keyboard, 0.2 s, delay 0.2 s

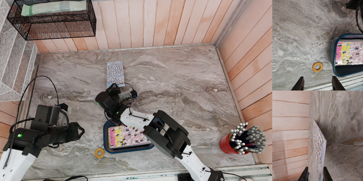R -121 791 406, -6 39 92, 8 92 -38, 21. L -249 700 148, 30 92 27, 93 -34 14, 42. Camera 861, -1 90 44, 100 1 0

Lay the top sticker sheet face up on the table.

R> a1 f6 z50 L> w1
